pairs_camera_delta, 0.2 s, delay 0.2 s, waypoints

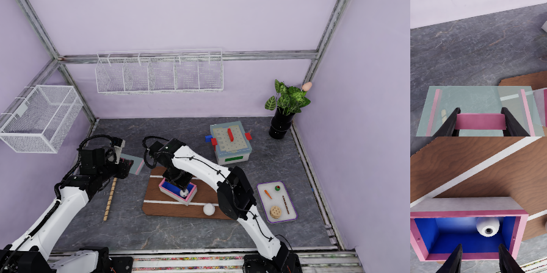R -101 201 862, 4 63 78, 87 37 -34, 42. L -320 100 845, 19 -17 97, 97 20 -16, 46. Camera 881, -1 -64 -77

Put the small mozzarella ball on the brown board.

R: position x=-1 y=+3 z=-1 rotation rx=+0.0 ry=-0.4 rz=+0.0 grip=-1 | L: position x=+0 y=+0 z=+0 rotation rx=-0.2 ry=+0.0 rz=+0.6 grip=-45
